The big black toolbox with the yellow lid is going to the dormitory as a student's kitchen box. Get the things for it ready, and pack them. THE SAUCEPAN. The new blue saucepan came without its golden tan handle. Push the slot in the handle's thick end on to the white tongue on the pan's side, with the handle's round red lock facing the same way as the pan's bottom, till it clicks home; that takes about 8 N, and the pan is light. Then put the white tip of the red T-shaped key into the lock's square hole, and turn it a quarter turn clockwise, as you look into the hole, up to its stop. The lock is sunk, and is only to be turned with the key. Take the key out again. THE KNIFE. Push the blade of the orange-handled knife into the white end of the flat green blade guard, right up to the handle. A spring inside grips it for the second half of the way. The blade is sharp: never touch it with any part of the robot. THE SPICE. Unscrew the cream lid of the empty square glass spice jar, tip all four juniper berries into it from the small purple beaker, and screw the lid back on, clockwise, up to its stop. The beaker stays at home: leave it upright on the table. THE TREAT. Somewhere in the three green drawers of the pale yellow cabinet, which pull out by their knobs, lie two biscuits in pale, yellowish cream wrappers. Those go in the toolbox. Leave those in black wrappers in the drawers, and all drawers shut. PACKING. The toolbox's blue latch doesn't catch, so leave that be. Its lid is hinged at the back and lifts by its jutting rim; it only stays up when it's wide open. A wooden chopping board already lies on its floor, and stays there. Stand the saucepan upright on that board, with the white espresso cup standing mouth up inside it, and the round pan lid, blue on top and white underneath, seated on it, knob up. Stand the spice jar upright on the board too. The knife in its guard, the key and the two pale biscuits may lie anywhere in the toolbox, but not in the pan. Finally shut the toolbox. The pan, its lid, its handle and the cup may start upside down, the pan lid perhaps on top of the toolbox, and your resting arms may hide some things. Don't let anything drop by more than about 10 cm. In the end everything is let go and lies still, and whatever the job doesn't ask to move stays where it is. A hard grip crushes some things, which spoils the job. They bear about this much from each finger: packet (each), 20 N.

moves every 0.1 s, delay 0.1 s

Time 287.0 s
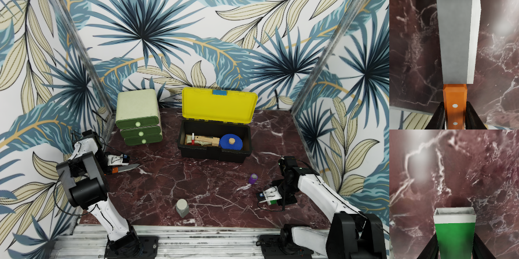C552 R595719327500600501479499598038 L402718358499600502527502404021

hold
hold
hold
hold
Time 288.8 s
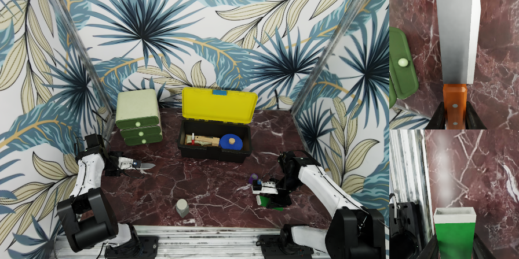C552 R577706318465591479506525597038 L429699357522589540497541409021

R466484489484514516490 L534477509519514491490
R463482489483515517490 L537475509521514490490
R469485491486512515490 L531479507517512492490
R467483492485513516490 L533474507519513491490
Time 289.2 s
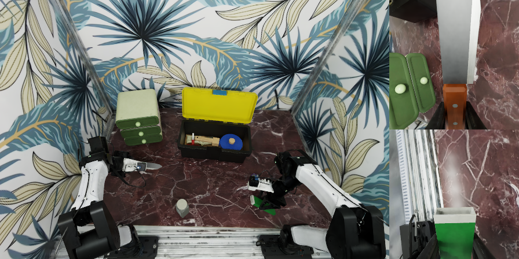C552 R569702316451583474513537592038 L439694358534580549491555417021

R464481493483514517490 L535472509521514491490
R457478492481516519490 L542472507524517490490
R454476493480518521490 L544469506526519491490
R452476496480519522490 L542467507527519491490
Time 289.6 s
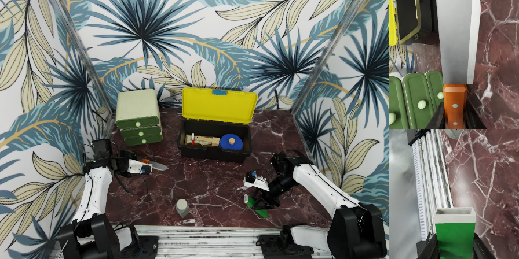C552 R560697314438573470517549585038 L449689358546569556485568428021

R452476498481519522490 L541467507527519491490
R451476500481519522490 L541467507528519491490
R451474502481519523490 L542466506528519491490
R450473504481518523490 L542465505528519491490
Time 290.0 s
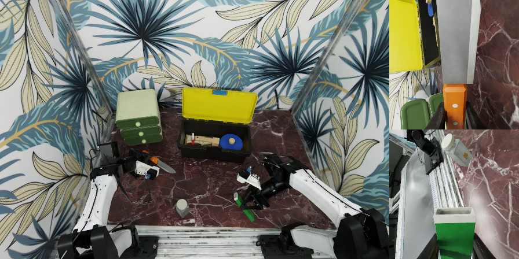C552 R547692313423558472521564574038 L460683359561553559480583448021

R450472507481518524490 L542463505528518490490
R449470510481517524490 L541463504528518489490
R448467513482516524490 L541463503527517489490
R460469514487512520490 L529468503522513491490
